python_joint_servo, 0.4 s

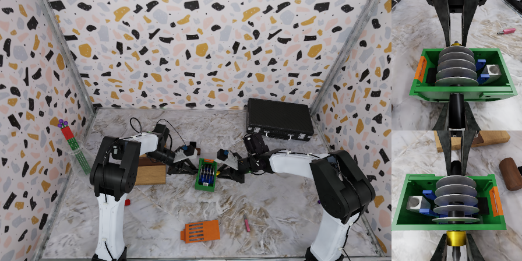R joints 25 107 59 -10 -39 -45, 338 -42 64, 13 74 -66, 99 -17 1, 23. L joints -14 124 81 -41 59 81, 357 67 53, -15 -85 -51, -99 17 1, 18. Camera -136 88 848, 66 -4 -75, -2 -100 3
right.servo_j([0.440, 1.864, 1.028, -0.169, -0.683, -0.788])
right.gripper.move(0.023)
left.servo_j([-0.252, 2.167, 1.405, -0.709, 1.022, 1.418])
left.gripper.move(0.018)

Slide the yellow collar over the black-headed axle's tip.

right.servo_j([0.452, 1.868, 1.032, -0.156, -0.671, -0.776])
right.gripper.move(0.000)
left.gripper.move(0.013)
